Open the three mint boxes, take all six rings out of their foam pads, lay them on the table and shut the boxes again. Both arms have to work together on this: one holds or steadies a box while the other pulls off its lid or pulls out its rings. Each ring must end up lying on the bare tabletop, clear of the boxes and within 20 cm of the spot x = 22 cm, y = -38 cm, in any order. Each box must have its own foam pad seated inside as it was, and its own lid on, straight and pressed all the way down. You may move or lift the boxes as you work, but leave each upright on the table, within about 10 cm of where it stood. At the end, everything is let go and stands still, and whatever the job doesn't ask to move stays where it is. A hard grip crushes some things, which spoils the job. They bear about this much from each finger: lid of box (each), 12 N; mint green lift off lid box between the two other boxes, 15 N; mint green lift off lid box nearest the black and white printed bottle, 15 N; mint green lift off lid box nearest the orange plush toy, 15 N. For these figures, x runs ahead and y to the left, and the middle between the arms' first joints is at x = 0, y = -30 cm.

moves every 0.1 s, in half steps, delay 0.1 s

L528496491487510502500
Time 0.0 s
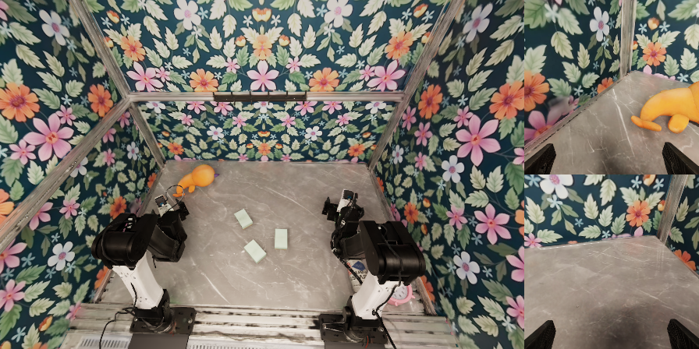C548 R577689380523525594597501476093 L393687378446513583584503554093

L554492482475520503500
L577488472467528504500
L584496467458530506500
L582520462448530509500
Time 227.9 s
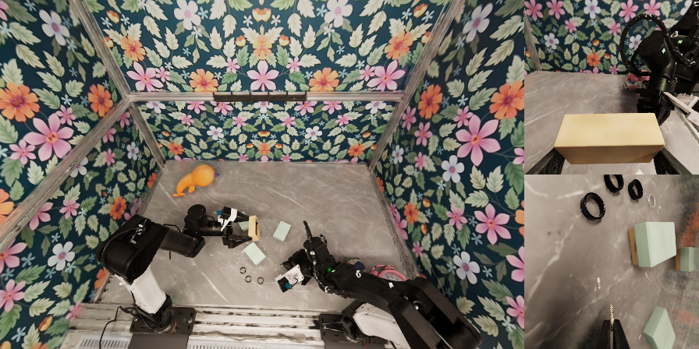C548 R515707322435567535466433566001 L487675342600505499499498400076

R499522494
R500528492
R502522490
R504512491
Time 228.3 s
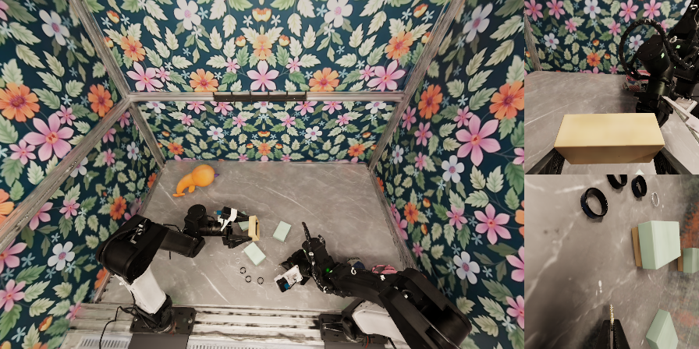C548 R514709323435568535465433565001 L487675342600505499499498400076

R504506491
R504506489
R507508487
R507510485
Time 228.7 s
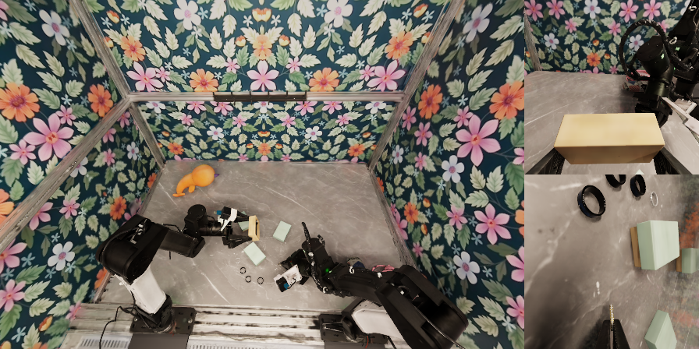C548 R513709323435567536466432564001 L487675342600505499499498400076

R507510485
R507510487
R507510485
R507510485
R507510485
R509510485
R509510485
R509510485
R507510485
R509510485
R506508489
R504506491
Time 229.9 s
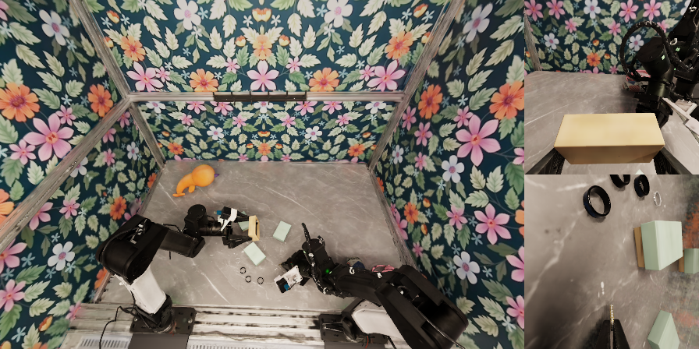C548 R514710322435567535465432565001 L487675342600505499499498400076

R504504491
R504504491
R504506491
R504506491
R504504491
R504504491
R504506491
R504506491
R504506491498498500519
R504506491498498500519
R504506491498498500513
R504504491
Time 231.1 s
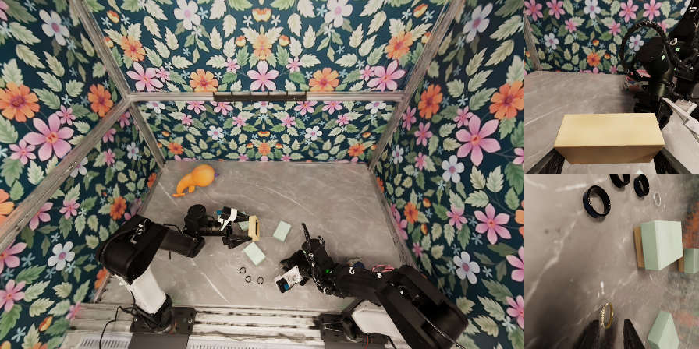C548 R514710323435567536465432564019 L487675342600505499499498400076

R504506491
R503504493
R510492488
R519480485
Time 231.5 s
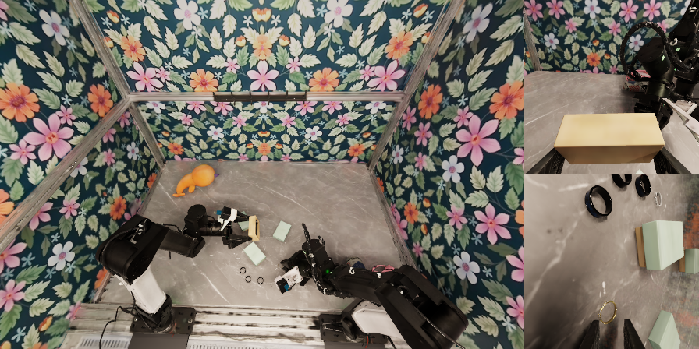C548 R514710322435567535465432565019 L487675342600505499499498400076

R526472480
R529474475494498497500
R519474485498488500500
R504466501503480505500
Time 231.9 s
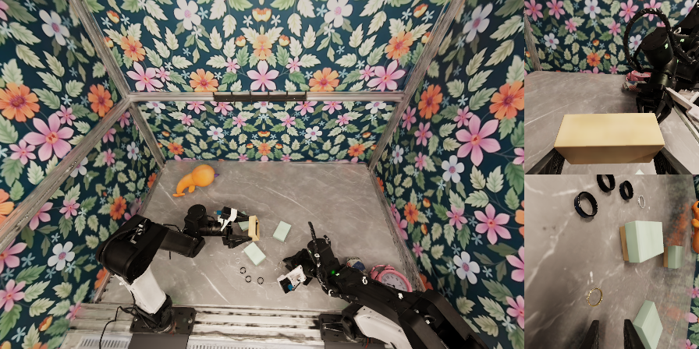C548 R517703321433564538467429561019 L487675342600505499499498400076

R485452524512470512500
R469440537521462520500
R462432542526458523500
R459424545534456527500
